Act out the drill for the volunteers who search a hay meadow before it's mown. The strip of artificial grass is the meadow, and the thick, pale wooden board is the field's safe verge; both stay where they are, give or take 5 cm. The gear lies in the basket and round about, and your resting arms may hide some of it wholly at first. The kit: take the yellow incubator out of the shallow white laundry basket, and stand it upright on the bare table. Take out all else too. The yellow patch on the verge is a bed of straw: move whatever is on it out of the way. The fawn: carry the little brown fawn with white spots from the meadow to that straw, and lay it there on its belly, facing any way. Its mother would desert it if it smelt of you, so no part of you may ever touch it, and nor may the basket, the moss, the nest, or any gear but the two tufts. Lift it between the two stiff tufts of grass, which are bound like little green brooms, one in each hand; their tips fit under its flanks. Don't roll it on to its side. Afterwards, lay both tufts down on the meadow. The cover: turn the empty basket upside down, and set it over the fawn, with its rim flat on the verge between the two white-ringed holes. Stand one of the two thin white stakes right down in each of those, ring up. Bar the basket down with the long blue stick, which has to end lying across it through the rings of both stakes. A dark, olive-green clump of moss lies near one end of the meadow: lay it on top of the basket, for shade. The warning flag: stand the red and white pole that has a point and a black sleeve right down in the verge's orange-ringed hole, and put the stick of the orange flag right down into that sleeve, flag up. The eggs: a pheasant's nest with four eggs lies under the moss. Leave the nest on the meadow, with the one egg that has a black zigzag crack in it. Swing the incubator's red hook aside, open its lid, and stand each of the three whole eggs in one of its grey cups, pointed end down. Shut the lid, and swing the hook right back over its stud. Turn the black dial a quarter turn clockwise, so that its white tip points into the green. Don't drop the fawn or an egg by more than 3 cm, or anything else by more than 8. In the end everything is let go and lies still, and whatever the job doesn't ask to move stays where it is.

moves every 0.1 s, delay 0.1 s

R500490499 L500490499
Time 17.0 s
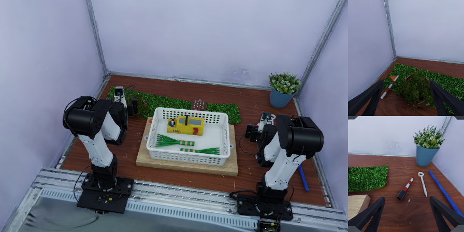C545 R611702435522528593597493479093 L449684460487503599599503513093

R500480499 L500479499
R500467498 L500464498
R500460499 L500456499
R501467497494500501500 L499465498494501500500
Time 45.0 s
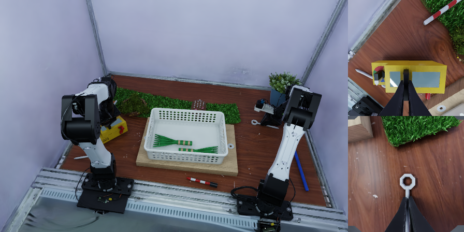C545 R622721456451586514532503595008 L434704433482597519576502565010

R501502501 L492501516508497505491
R501502501 L493498515508497505491
R501502501 L493500511506498504491
R501502501 L495500509504498503491
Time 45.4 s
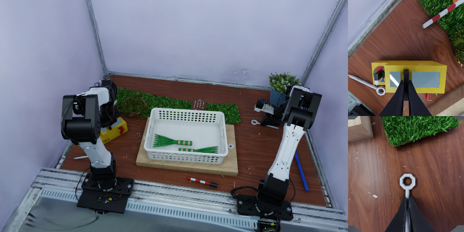C545 R622721456451586514532503595008 L434707436480595523576500565010

R501502501 L496499507503498502491
R501502501 L497499505502498502491
R501502501 L498499505
R500502501 L498499505
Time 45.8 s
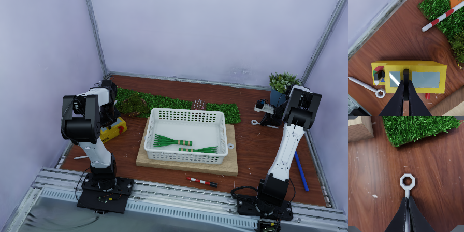C545 R622721456450586514531502595008 L433707436479595524575500566010

R500502501 L498499504
R500502501 L498499504
R500502501 L499499503
R500502501 L499498502
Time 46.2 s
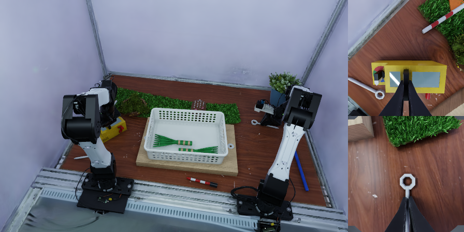C545 R622721456450586514531502595008 L433707437478594525575500567010

R500502501 L499498501
R500502501
R500502501
R501502501
R501502501
R500502501
R500502501
R500502501 L500499500500500500531
R501502501 L500499500500500500531
R501502501 L500498500500500500523
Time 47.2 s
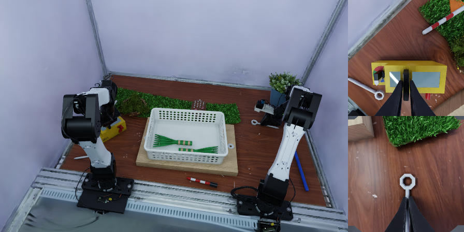C545 R622721456450586514531502595008 L432707437477594525574500567039

R501502501 L500497500
R500502501 L500498500
R501502501
R501502500 L501488497
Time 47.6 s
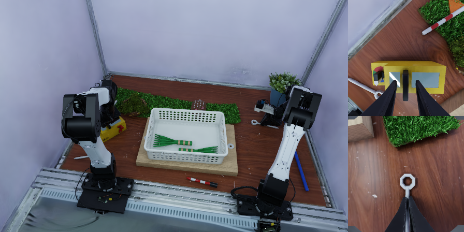C545 R622721456450585514531502595008 L432707438477594525574500567039

R501502500 L503478496
R500502501 L507464494500503499500
R500502501 L511455490500505499500
R501502500 L527458483499515496500
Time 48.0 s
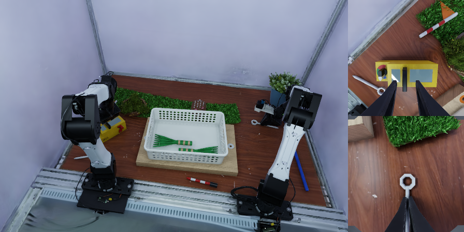C545 R622721456450585514531502595008 L433697438478593527575498566039

R501502500 L540465477498526494500
R501502500 L553477473497536492500
R501502500 L559482473498542491500
R501502500 L562487475500545491500
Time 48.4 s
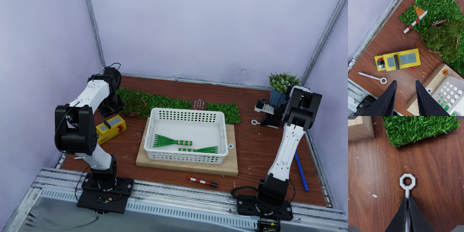C545 R622721456450585515531502595008 L446687433491594534590493543039

R501502500 L562490477501547490500
R500502500 L562494478503547490500
R500502500 L562499478504547490500
R501502500 L563504477505548490500
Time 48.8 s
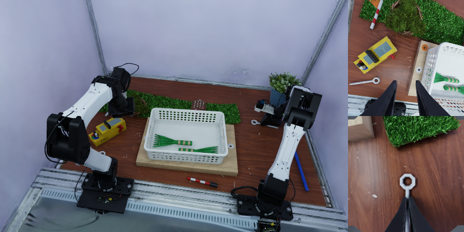C545 R622721456450585515531502595008 L464683427514592536599485500039

R501502500 L563506479507548490500
R501502500 L563505481509547489500
R501502500 L564503483510547487500
R501502500 L564502483512547486500
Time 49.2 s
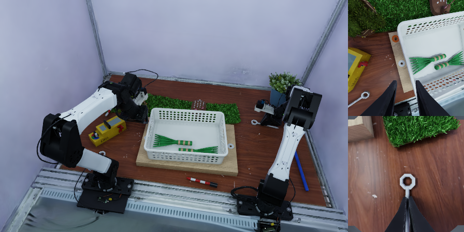C545 R622721456450585515531502595008 L482685421536589528587479456039

R501502500 L565502483513547485500
R501502500 L565507482513547485500
R501502500 L565509482513547484500
R501502500 L565513482514547482500
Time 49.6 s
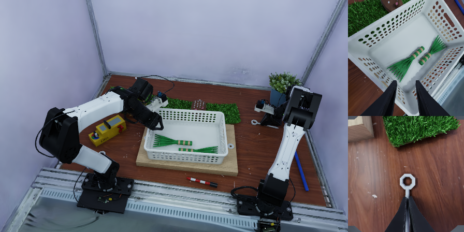C545 R622721456450585515531502595008 L499688415554582516558477422039

R501502500 L566515481515547480500
R501502500 L563517481515545479500
R501502500 L561517481515543478500
R501502500 L548511485514534479500
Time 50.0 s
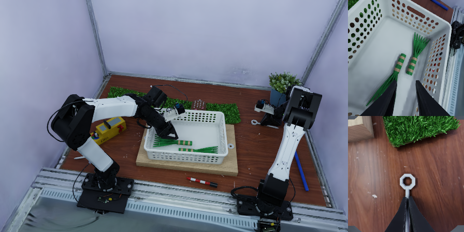C545 R622721456450585515531502595008 L516697411567574497519480404039

R501502500 L537505488512527481500
R501502500 L523496491509518485500
R501502500 L516493493506512489500
R501502500 L509494492503509492500
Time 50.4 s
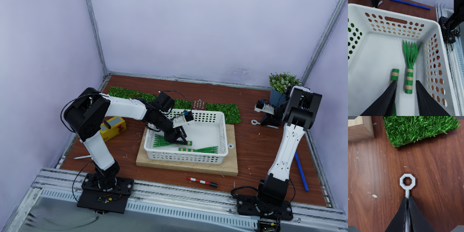C545 R622721456450585515531502595008 L524699410573568491500487401039

R501502500 L506497492501507494500
R501502500 L505498492500507495500
R501502500 L504498492500506495500
R501502500 L503500493499505496500
